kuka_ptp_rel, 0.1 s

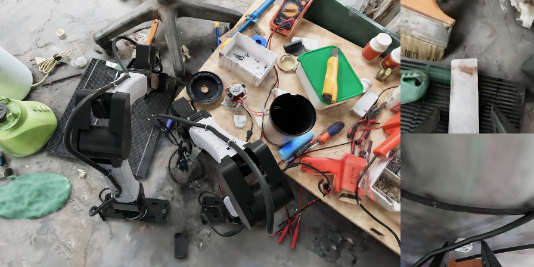R joints 37 86 42 -41 13 -114, 223 -54 13, 20 -14 -97, 55 84 -1, 34. L joints 1 108 62 -16 0 -1, 433 125 25, 49 -2 -87, -4 -100 0, 57. Camera -43 -43 842, 33 0 -94, 3 -100 1

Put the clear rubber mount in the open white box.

R: PTP_REL {A1 0.01, A2 -0.09, A3 -0.03, A4 -0.03, A5 0.01, A6 0.00}
R: GRIP(33.2)
L: PTP_REL {A1 -0.07, A2 0.08, A3 0.08, A4 -0.01, A5 -0.06, A6 -0.04}
L: GRIP(55.7)
